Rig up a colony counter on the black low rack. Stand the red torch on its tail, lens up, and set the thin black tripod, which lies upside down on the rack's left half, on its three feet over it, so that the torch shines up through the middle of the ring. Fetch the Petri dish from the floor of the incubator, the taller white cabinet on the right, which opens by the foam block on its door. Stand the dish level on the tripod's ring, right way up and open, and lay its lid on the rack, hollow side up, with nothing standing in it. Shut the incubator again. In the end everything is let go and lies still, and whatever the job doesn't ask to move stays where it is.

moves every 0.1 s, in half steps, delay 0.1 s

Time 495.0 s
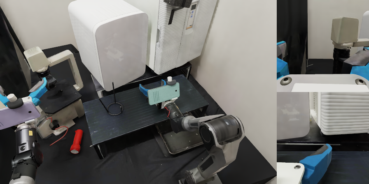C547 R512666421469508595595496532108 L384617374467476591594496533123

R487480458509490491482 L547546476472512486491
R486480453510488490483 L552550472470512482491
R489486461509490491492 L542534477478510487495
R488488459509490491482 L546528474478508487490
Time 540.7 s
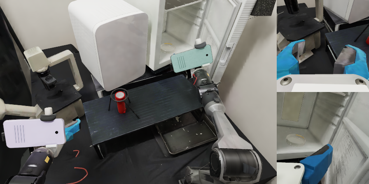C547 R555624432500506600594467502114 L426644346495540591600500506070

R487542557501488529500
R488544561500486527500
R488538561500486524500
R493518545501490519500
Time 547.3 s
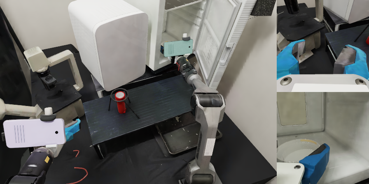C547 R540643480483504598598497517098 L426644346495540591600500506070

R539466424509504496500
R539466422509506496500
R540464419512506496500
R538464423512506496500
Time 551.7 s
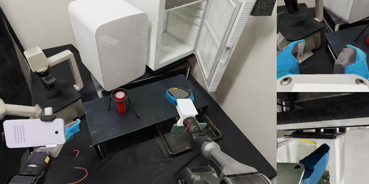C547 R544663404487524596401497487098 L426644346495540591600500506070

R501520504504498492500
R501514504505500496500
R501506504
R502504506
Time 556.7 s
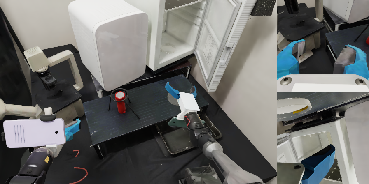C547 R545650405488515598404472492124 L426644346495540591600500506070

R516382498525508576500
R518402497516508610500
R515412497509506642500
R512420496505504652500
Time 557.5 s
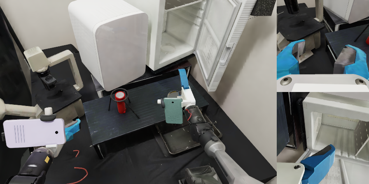C547 R546644406489510599490401508124 L426644346495540591600500506070

R503418498511502611500
R503418498513500607500
R500418497517498577500
R495414496514498601500
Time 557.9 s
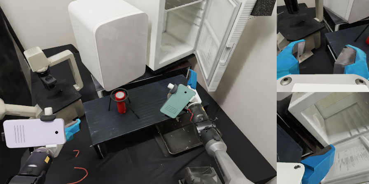C547 R549645406491510599549414514124 L426644346495540591600500506070

R490416527517496587500
R491418556516496573500
R492420570517494550500
R497430577515496544495
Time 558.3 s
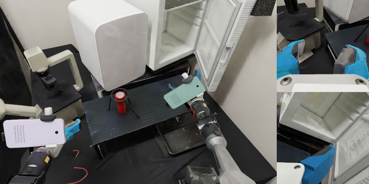C547 R550644411491509599579441513124 L426644346495540591600500506070

R497436581513496542495
R497430577517496540500
R502428580517496544500
R503428585516498545500
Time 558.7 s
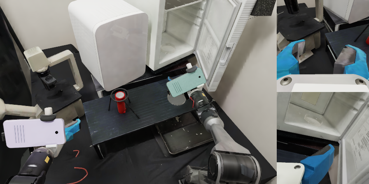C547 R551647422490513599587453515120 L426644346495540591600500506070

R502426580515498544500
R502428580515496541495
R502430580516496543495
R499430577515496541500
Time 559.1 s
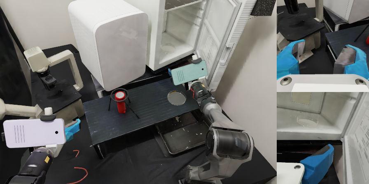C547 R553648435490514598595472514117 L426644346495540591600500506070

R495428551517496530500
R490424544518496524500
R488424541520494520500
R486426542519494519500
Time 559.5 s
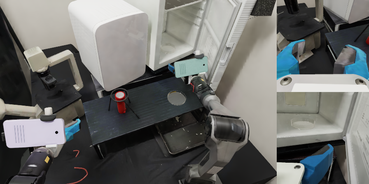C547 R553650445488515598598486514115 L426644346495540591600500506070

R484428539519492519500
R484426532519492516500
R483424527519494516500
R485422523521494515500
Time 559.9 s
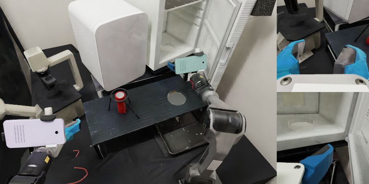C547 R553651450487516598598490515115 L426644346495540591600500506070

R487420522521494515500
R484422522519494516500
R484420522519494516500
R485420516519494513500
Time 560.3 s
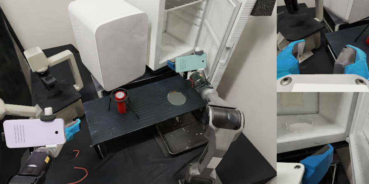C547 R553652454486516598599493515115 L426644346495540591600500506070

R484422509521494512500
R486424505520494510500
R486422505520496510500
R488422504520496510500
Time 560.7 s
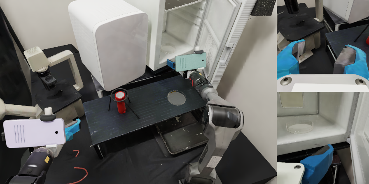C547 R552652455485515598599494516115 L426644346495540591600500506070

R488422504520496510500
R490430503517496510500
R493446500513498508500
R499464498509500506500
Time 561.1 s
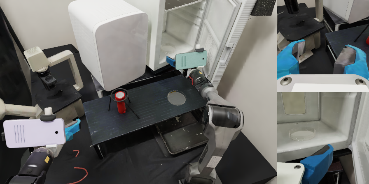C547 R551646456483510598598496517115 L426644346495540591600500506070

R503478498
R503490498
hold
hold
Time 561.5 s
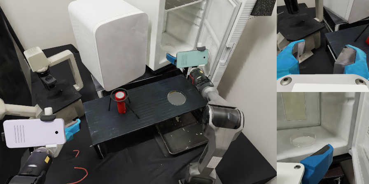C547 R550642456483506598599498517115 L426644346495540591600500506070

hold
hold
hold
R488508528
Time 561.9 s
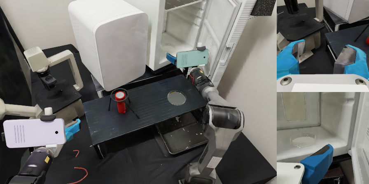C547 R551642456483506598599497517115 L426644346495540591600500506070

R477514554
R468522575
R460536584494498499500
R461544583492500499500
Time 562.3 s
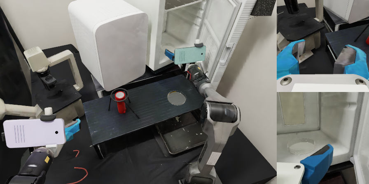C547 R548641464484503599599497516115 L426644346495540591600500506070

R467542574493500500500
R472536557494500499500
R475532548
R477530539
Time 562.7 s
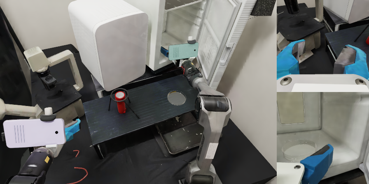C547 R544644475484504599599496516115 L426644346495540591600500506070

R479528535
R480528530494498499500
R482528526493500500500
R484528519493500500500
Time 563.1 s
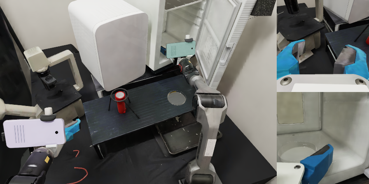C547 R542645480484504599599496516115 L426644346495540591600500506070

R483528517494498499500
R481528519
R483528520
R481528519
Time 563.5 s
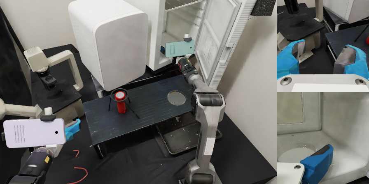C547 R542645482484504599599496516115 L426644346495540591600500506070

R484526512494498499495
R486524508494498499495
R486524505494500499492
R486524505494500499492
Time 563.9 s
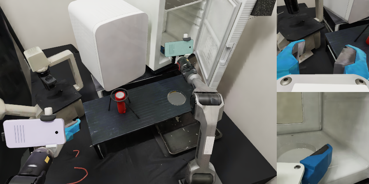C547 R541646484484504599599496516111 L426644346495540591600500506070

R488524504494498499492
R488524504494498499492
R490520503496498501492
R491514501497498500492
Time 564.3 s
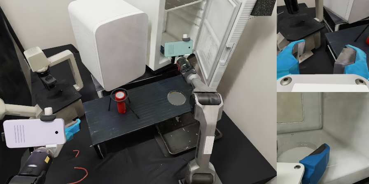C547 R540647484484505599599497516099 L426644346495540591600500506070

R496506501499500498492
R497502500499500498492
R500502500499500498492
R500504500500500500495
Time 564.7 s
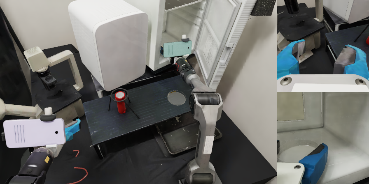C547 R539649484484506598599497517090 L426644346495540591600500506070

R502502499500500500495
R502502499500500500506
hold
hold
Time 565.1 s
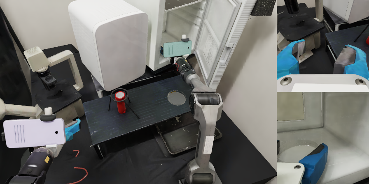C547 R539648484484507598599497517090 L426644346495540591600500506070

hold
R503480490504498499500
R507458480508498501500
R517454455508500501500
R532448435506502501500
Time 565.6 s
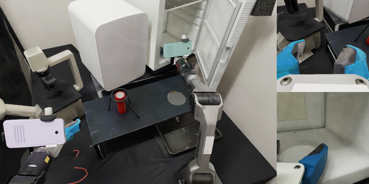C547 R539648482482506598598497518090 L426644346495540591600500506070

R536448437506502501500
R538448433507502502500
R537452426507504502500
R537460418504504502500
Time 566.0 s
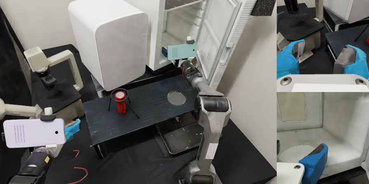C547 R543645474483507598598496517090 L426644346495540591600500506070

R529462442
R518462440
R509464427
R505464415
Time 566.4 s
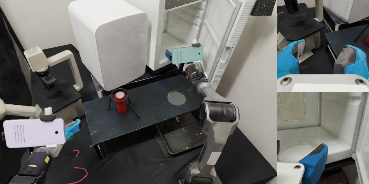C547 R548643463485508599599496515090 L426644346495540591600500506070

R489462417506496501500
R472462421507494502500
R462464424507492502500
R448468429507490502500
